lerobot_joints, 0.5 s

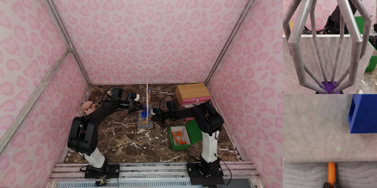R joints 24 118 58 6 -51 -48, 333 -19 28, 3 86 -51, 100 -4 -1, 7. L joints -14 96 64 -17 73 46, 317 57 222, -5 -98 -21, -100 4 2, 17. Camera -114 59 873, 64 1 -77, -1 -100 -2
{"right_j1.pos": 23.6, "right_j2.pos": 117.7, "right_j3.pos": 57.7, "right_j4.pos": 5.8, "right_j5.pos": -50.8, "right_j6.pos": -47.6, "right_grip.pos": 8, "left_j1.pos": -14.2, "left_j2.pos": 96.0, "left_j3.pos": 64.3, "left_j4.pos": -16.7, "left_j5.pos": 73.4, "left_j6.pos": 46.1, "left_grip.pos": 19}

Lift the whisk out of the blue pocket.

{"right_j1.pos": 23.4, "right_j2.pos": 104.6, "right_j3.pos": 60.6, "right_j4.pos": -16.9, "right_j5.pos": -46.2, "right_j6.pos": -53.5, "right_grip.pos": 0, "left_j1.pos": -10.0, "left_j2.pos": 96.0, "left_j3.pos": 69.6, "left_j4.pos": -33.3, "left_j5.pos": 75.5, "left_j6.pos": 58.1, "left_grip.pos": 4}
